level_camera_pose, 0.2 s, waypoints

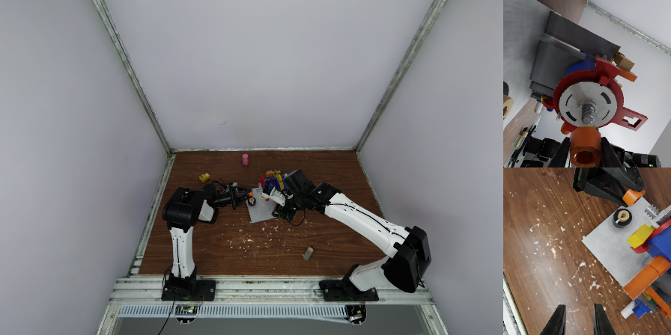R 84 722 375, -50 84 20, 47 7 88, 26. L -26 798 507, 97 1 25, -10 -91 40, 27. Camera 910, -1 77 64, 100 2 0
R521680344450584520547507588026 L493700377597501525490409540027

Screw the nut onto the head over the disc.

L494699377597500525490408538014
